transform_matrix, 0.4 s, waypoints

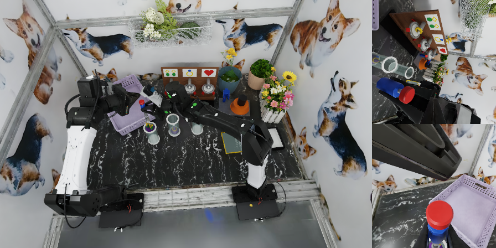R 317 158 294, 24 92 -32, 97 -25 -1, 20. L 318 174 377, 64 -62 -44, 33 -30 90, 0. Camera -197 1 977, 52 -1 -85, -6 -100 -2
right matrix: 0.089 0.968 0.236 0.317 0.310 -0.252 0.917 0.158 0.946 -0.008 -0.323 0.294; gripper: 0.020
left matrix: 0.690 0.329 0.645 0.318 0.724 -0.297 -0.623 0.174 -0.013 0.896 -0.443 0.377; gripper: 0.000

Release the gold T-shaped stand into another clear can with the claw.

right matrix: 0.078 0.967 0.242 0.317 0.291 -0.255 0.922 0.157 0.953 -0.002 -0.301 0.291; gripper: 0.000
left matrix: 0.688 0.324 0.649 0.320 0.725 -0.297 -0.621 0.174 -0.009 0.899 -0.439 0.367
